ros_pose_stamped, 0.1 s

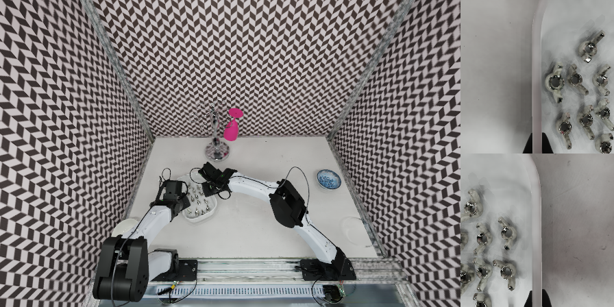R 339 176 49, 31 36 -88, 44 -88 -21, 4. L 268 310 53, 49 9 -87, 44 -88 16, 4. Camera -114 67 885, 63 0 -78, 0 -100 -1
right_pose: {position: {x: 0.3388, y: 0.1765, z: 0.0487}, orientation: {x: -0.948, y: -0.198, z: -0.196, w: 0.151}}
right_gripper: {position: 0.0039}
left_pose: {position: {x: 0.2681, y: 0.3095, z: 0.0534}, orientation: {x: 0.936, y: 0.242, z: 0.255, w: 0.020}}
left_gripper: {position: 0.0036}

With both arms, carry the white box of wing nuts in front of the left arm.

right_pose: {position: {x: 0.3492, y: 0.1737, z: 0.0347}, orientation: {x: -0.947, y: -0.192, z: -0.220, w: 0.135}}
right_gripper: {position: 0.0000}
left_pose: {position: {x: 0.2772, y: 0.3078, z: 0.0444}, orientation: {x: 0.933, y: 0.240, z: 0.265, w: 0.033}}
left_gripper: {position: 0.0000}
